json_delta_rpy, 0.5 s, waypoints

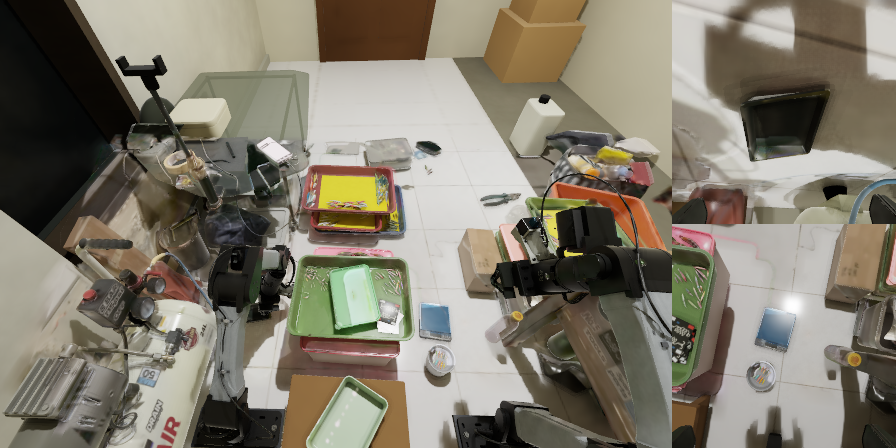R 251 -310 489, 45 7 -89, 13 -99 -1, 92. L 381 353 91, -11 42 -90, -96 -27 -1, 91. Camera -69 48 1041, 65 4 -76, 3 -100 -3

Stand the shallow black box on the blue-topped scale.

{"right": {"rotation": {"roll": 0.0, "pitch": 0.1, "yaw": 0.0}}, "left": {"position": {"x": -1.0, "y": 4.0, "z": -55.3}, "rotation": {"roll": -0.7, "pitch": 1.4, "yaw": -4.6}, "grip": 1.00}}
